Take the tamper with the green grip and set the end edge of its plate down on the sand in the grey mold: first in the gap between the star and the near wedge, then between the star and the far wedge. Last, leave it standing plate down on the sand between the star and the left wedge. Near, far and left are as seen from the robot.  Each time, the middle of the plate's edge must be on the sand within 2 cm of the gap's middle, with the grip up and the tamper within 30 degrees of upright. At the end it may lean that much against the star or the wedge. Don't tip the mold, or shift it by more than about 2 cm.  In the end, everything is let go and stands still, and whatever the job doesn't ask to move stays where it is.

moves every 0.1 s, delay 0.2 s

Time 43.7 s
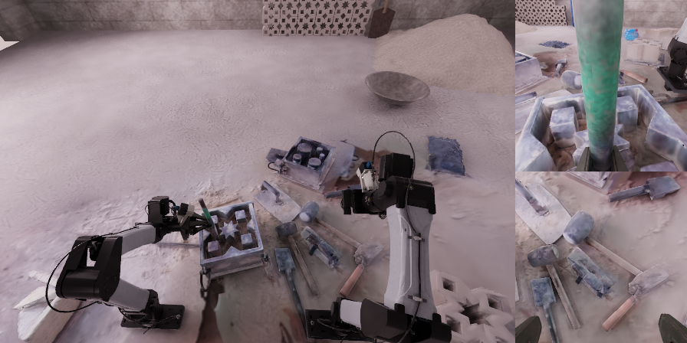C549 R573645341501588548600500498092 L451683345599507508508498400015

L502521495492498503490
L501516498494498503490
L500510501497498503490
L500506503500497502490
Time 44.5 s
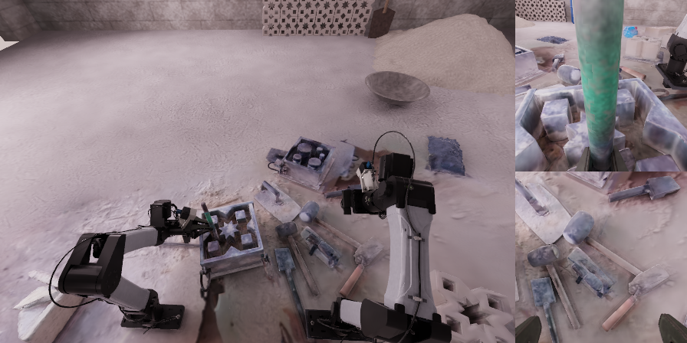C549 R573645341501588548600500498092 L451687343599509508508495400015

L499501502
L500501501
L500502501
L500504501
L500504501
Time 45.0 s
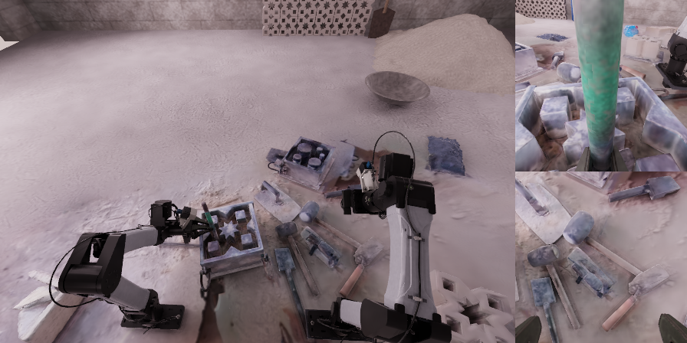C549 R573645341501588548600500498092 L451688343599509508509494401015

L500503500
L500503500
L500502500
L500502500
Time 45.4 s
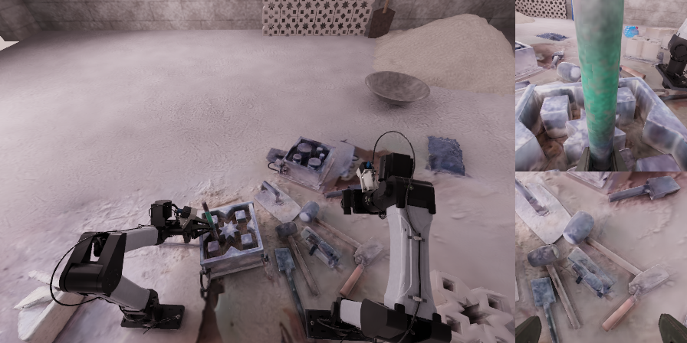C549 R573645341501588548600500498092 L451688343599509508509493401015

L500502500
L500502500
L500502500
L500500500
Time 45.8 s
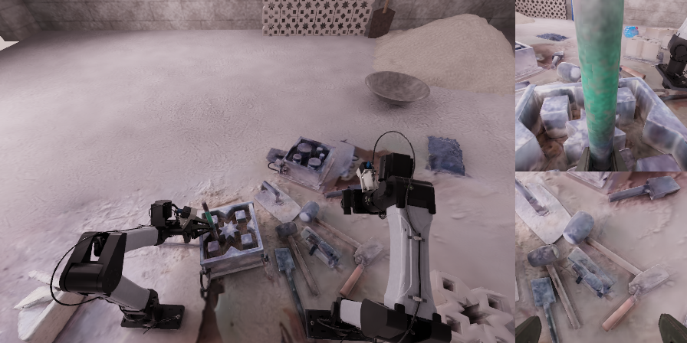C549 R573645341501588548600500498092 L451688343599509508509493401015

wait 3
L500500500500500500540
L500500500500500500540
L500501501499499500529
L500503502
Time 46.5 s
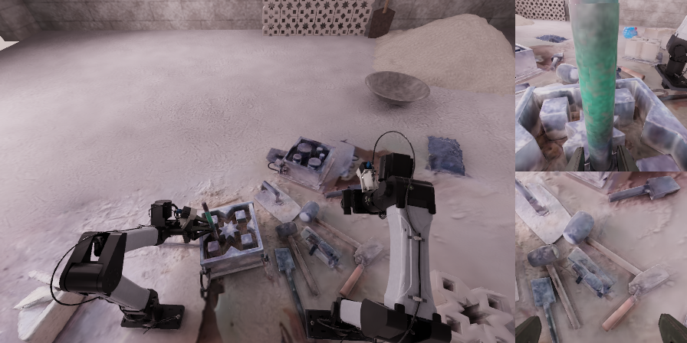C549 R573645341501588548600500498092 L451688343599508507508494400039

L499505501496498502500
L499506500495498502500
L499504502
L500502504
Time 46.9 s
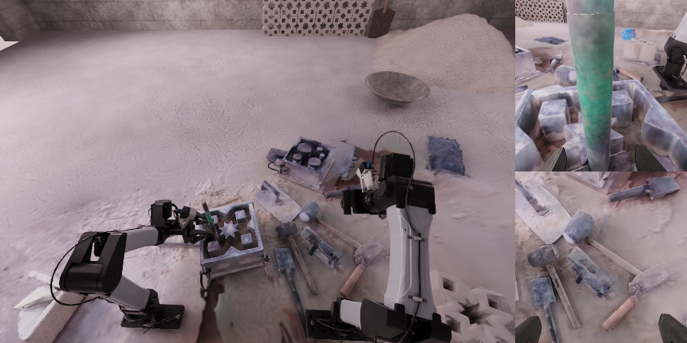C549 R573645341501588548600500498092 L451688342600507506507492401055

L497497509503497501500
L494492513504497501500
L490491515502497501500
L487488518504497501500
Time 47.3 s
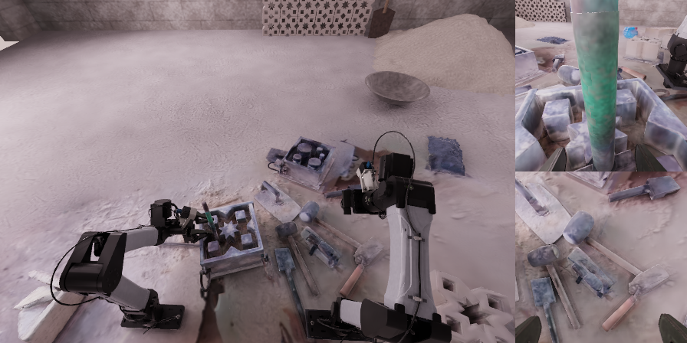C549 R573645341501588548600500498092 L451687344599508508508495400055

L481490511507496500500
L477495501506496500500
L476494494506495500500
L478486497515494500500
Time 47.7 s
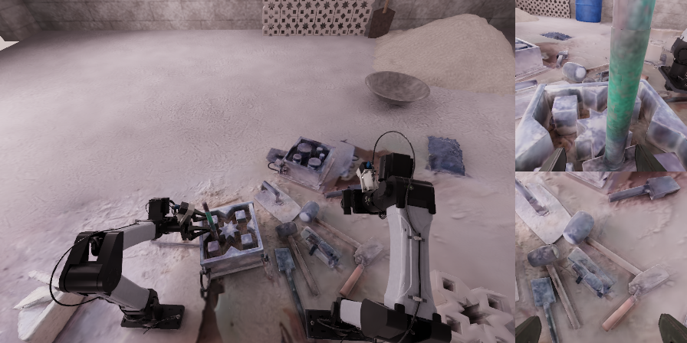C549 R573645341501588548600500498092 L447688344599511511513484402055

L482481499517494500500
L485484495510495499500
L488490493504496498500
L489493494502496497500
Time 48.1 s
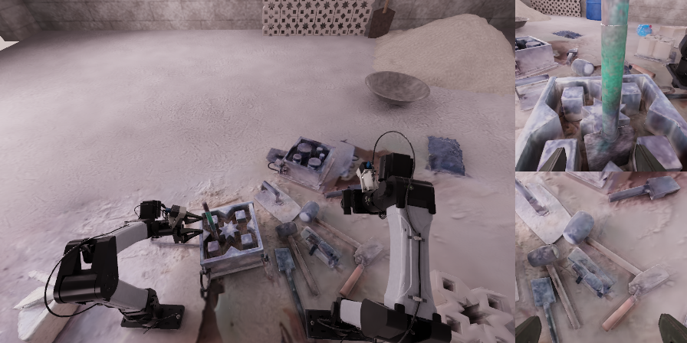C549 R573645341501588548600500498092 L442685344598511518519494402055

L492493495503497497500
L491491496500497497500
L489489498498497497500
L490489501501498497500
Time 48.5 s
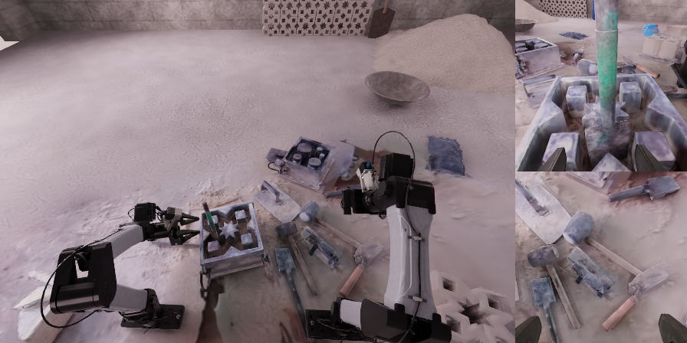C549 R573645341501588548600500498092 L439684342597511522523495403055

L493487506508499498500
L495489506508499498500
L496491505504499498500
L496492502501499497500
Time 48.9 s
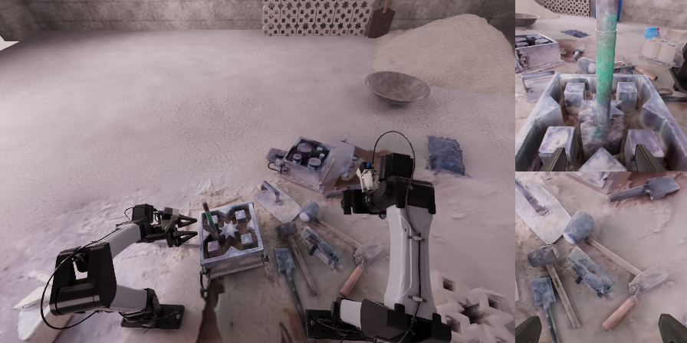C549 R573645341501588548600500498092 L437683341596512524525492403055

L497492501501499497500
L497493502502500497500
L498494501
L499496502
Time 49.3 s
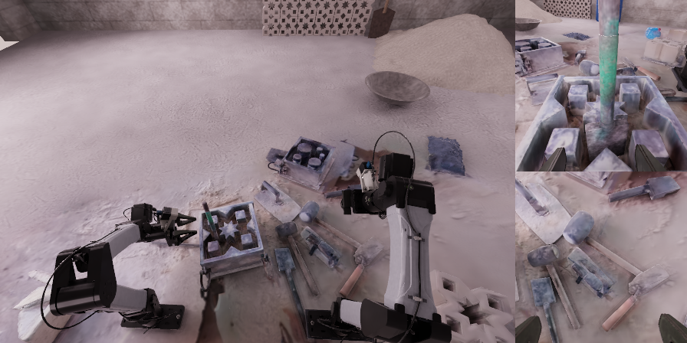C549 R573645341501588548600500498092 L437682342596510524525493403055

L499498503
hold
hold
hold
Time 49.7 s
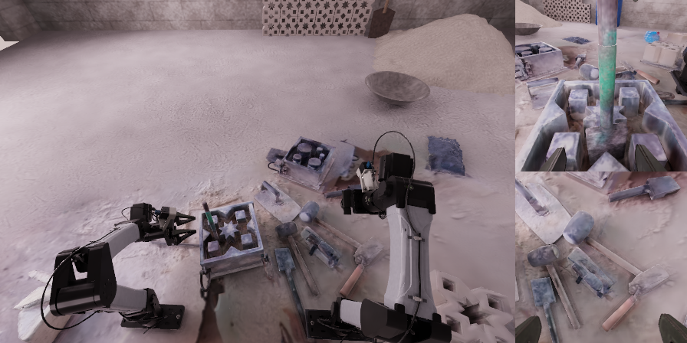C549 R573645341501588548600500498092 L436681342597508524525494403055

L500502500
hold
hold
hold
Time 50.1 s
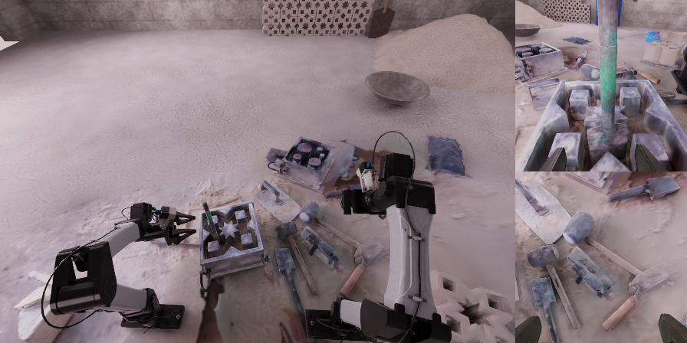C549 R573645341501588548600500498092 L436681342597508524525495403055

hold
hold
hold
hold
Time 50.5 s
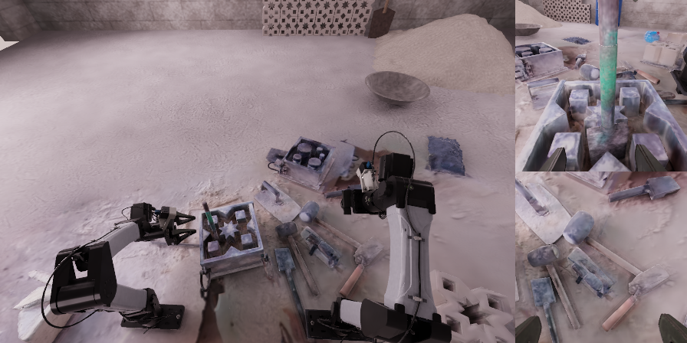C549 R573645341501588548600500498092 L436681342597508524525494403055

hold
hold
hold
hold
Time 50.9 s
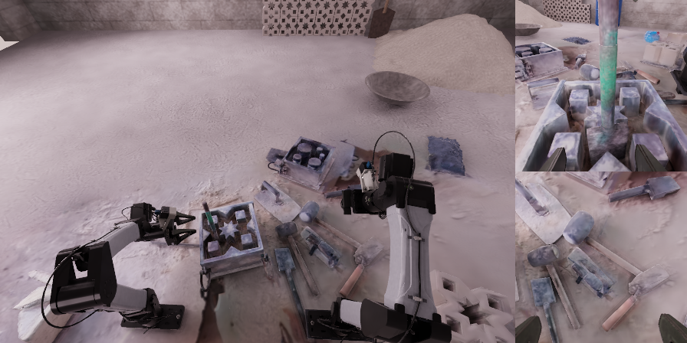C549 R573645341501588548600500498092 L436681342597508524525494403055

hold
hold
hold
hold
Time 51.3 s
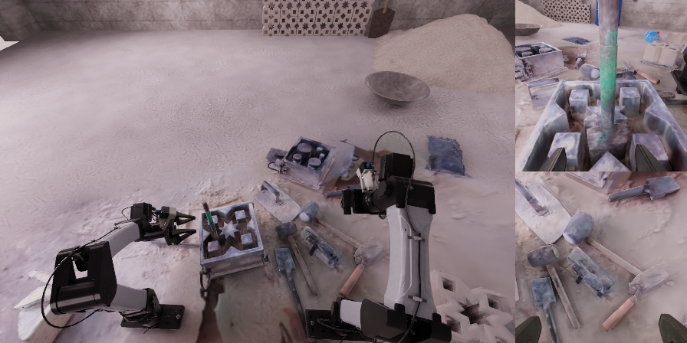C549 R573645341501588548600500498092 L436681342597508524525494403055

done
